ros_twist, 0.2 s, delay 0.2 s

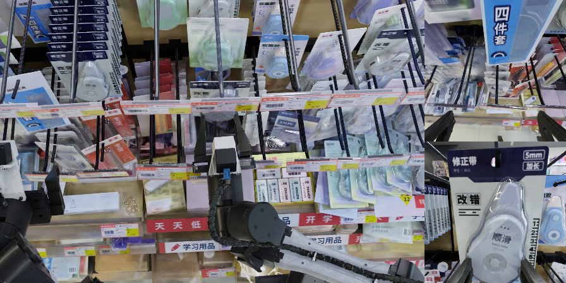R 252 -52 457, 96 1 29, 0 -100 1, 50. L 193 276 411, 83 1 -56, 0 -100 -1, 93. Camera -83 -15 1213, 36 -3 -93, -8 -100 0

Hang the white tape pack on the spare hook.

right_twist: {linear: {x: -0.013, y: -0.102, z: -0.036}, angular: {x: -0.13, y: 0.07, z: 0.22}}
right_gripper: {position: 0.033}
left_twist: {linear: {x: 0.000, y: 0.000, z: 0.000}, angular: {x: 0.00, y: 0.00, z: 0.00}}
left_gripper: {position: 0.093}
